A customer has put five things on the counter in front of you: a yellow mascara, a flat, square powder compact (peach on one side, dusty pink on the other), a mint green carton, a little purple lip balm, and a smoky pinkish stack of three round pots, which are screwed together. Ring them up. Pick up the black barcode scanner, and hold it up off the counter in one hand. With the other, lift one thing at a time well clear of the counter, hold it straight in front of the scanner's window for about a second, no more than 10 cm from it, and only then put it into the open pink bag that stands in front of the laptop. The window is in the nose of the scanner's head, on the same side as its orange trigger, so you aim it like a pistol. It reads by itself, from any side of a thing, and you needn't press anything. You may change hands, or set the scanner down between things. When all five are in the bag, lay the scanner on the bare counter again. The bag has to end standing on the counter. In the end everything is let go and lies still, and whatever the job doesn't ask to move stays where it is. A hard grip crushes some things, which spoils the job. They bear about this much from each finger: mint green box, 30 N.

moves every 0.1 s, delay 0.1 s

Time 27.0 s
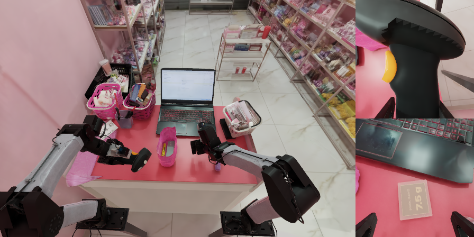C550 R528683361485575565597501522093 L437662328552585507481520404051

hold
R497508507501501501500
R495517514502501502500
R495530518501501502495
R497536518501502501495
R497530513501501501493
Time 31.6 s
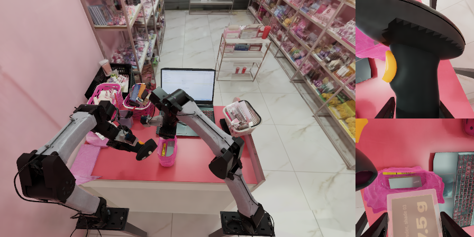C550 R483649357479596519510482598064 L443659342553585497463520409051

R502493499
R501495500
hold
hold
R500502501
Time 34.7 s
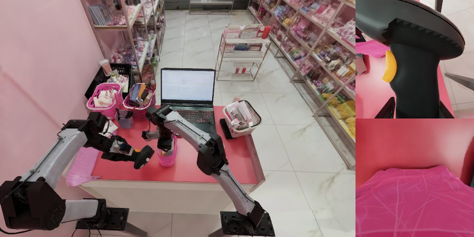C550 R482681357498600501513499599066 L441661332556582505476523406051

R499512498497501497508
R500513497497501497500
R503516494496501495500
R504515494496501495500
R503512494496501496500
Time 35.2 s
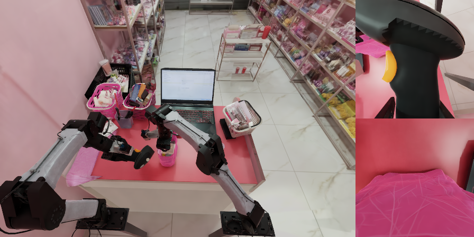C550 R481682357498600501514499599073 L441661332556582505476522406051

R502506497498500498500
R502486499502500501500
R502470500505500505500
R503450500508501508500
R504430501511503511500
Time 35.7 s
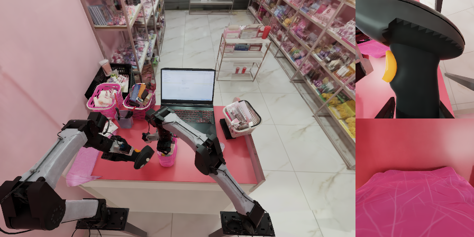C550 R483684355501600498514502599073 L441661332556582505476522406051

R509412502514511514500
R517406500514520514500
R541429491508534509500
R561454483502545503500
R576481481498554500495
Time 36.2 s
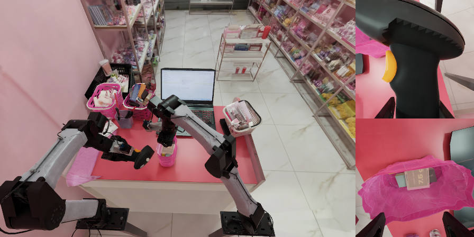C550 R492659350493600506538497592073 L441661332556582505476522406051

R574494489501558500495
R571506491505560503493
R569512490510560506495
R569520486512558506495
R567525487514555506500
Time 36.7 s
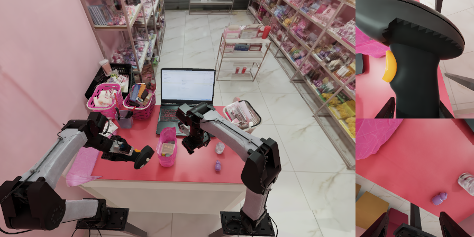C550 R525666337503600501590497544063 L441661332556582505476522406051

R559531490514551506500
R554536493513547505500
R540527499513537504500
R529518504512529503500
R515505511512517503500
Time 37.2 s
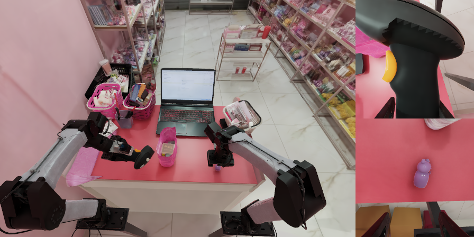C550 R547681327503600504600497491062 L441661332556582505476522406051

R508499513511510502500
R504495512509505501500
R504494510508503500500
R504495507507502500500
R505495507507501499500
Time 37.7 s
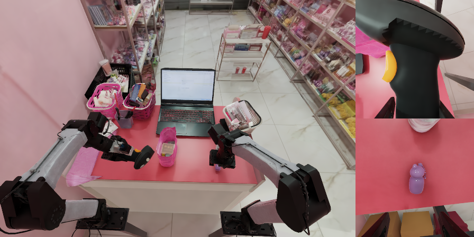C550 R547682328502600508599499483062 L441661332556582505476522406051

R505495506506501499500
R504497504504501499500
R502499502
hold
hold
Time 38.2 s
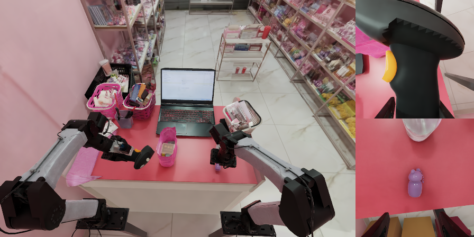C550 R548681330503599513598500482062 L441661332556582505476522406051

hold
hold
R499513506501501501500
R498525513503502502500
R500539512501503501500
R501546512500503500500
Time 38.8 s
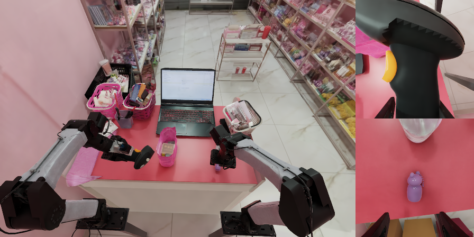C550 R549689331503599514598500480062 L441661332556582505476522406051

R501540509499502500500
R500530509
R498516510501501501495
R497509508501500501495
R498505505500500501492
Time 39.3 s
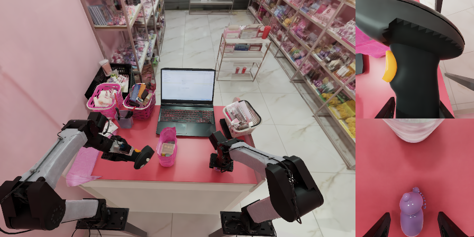C550 R549697333503599514598500478057 L441661332556582505476522406051

R499504502499500500492
R499504500498500500492
R499504500498500500492
R499504500499500500492
R499502501499500500492
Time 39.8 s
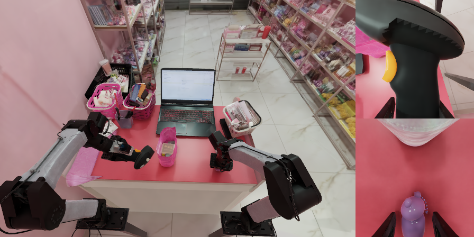C550 R550698333504599513598499478044 L441661332556582505476522406051

R499500501500500501492
R499500500500500500492
R499499501500500501492
R499499501500500501492
R499499501500500501492
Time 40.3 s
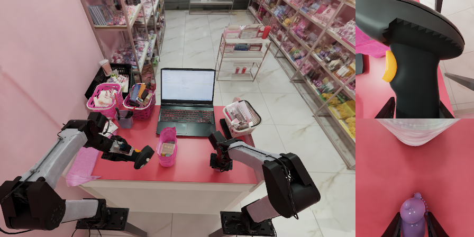C550 R550699333504599513598499478030 L441661332556582505476522406051

R499499500500500501492
R499499501500500500492
R499499500500500500495
R499499500500500500495
R501489491496494499506
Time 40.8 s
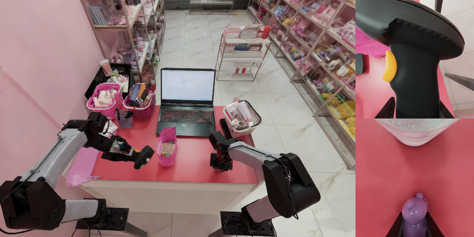C550 R550699333503599513597499478026 L441661332556582505476522406051

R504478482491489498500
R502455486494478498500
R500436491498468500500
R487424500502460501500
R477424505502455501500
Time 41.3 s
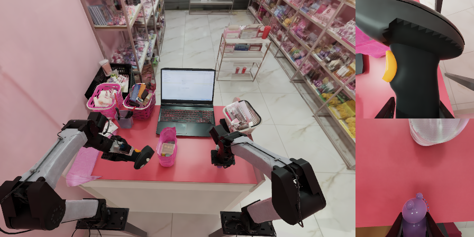C550 R548681335500599513600500500023 L441661332556582505476522406051

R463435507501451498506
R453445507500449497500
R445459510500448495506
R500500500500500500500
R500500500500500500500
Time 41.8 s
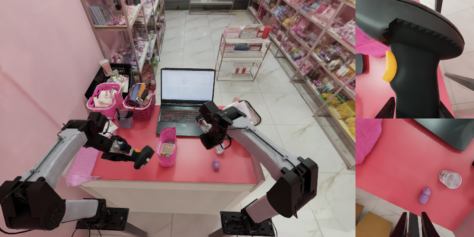C550 R529658345489597521586499551018 L441661332556582505476522406051

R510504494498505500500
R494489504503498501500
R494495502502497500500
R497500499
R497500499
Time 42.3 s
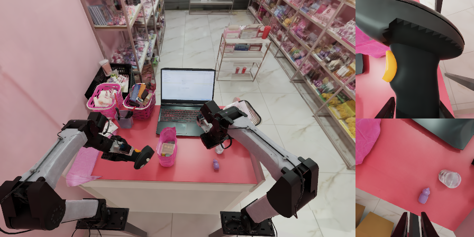C550 R533659344491598520589499545018 L441661332556582505476522406051

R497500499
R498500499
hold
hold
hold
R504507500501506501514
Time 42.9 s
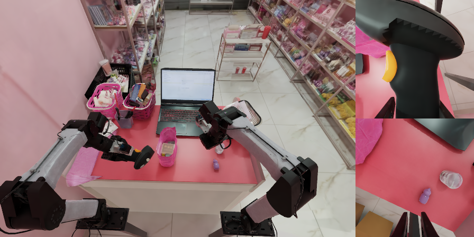C550 R532659344491598520589499546018 L441661332556582505476522406051

R507514500501513503506
R519532491498520502516
R529542482497524501511
R534543479497526501522
R533539482499526501514
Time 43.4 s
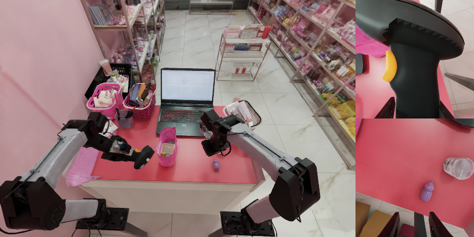C550 R539672336496599512595500530044 L441661332556582505476522406051

R525529489501522501513
R519522493502518500506
R511510499503512501500
R507504502504508501500
R506500503504506500500
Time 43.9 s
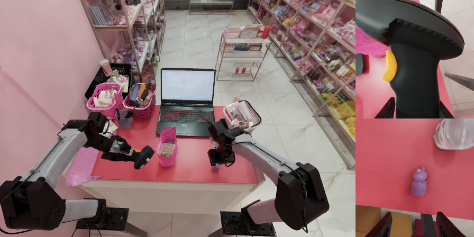C550 R545681332498599510599501513057 L441661332556582505476522406051

R505500501503505500500
R506500499502504500500
R506500499502504500500
R505500499502503500500
R503500500
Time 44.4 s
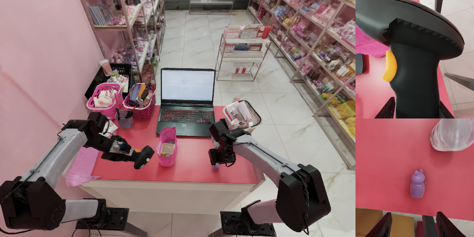C550 R546681332498599512599501510057 L441661332556582505476522406051

hold
hold
hold
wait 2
R499513506502500500500
R498525513503501501500
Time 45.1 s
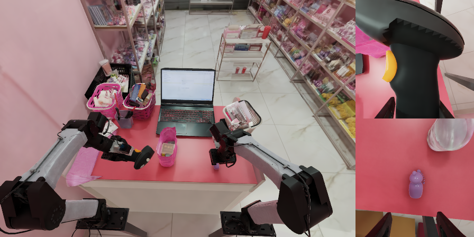C550 R547682333498599514600501509057 L441661332556582505476522406051

R500538513
R501546514500502500500
R500540511
R498531510500500500500
R497516510501499500495
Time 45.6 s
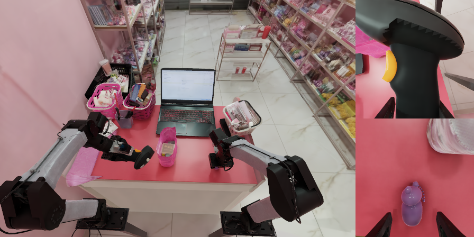C550 R548696334499599512600500507057 L441661332556582505476522406051

R497508508501499500495
R498505504500499500492
R499504502499499500492
R500504501499499500492
R500505500499499499492
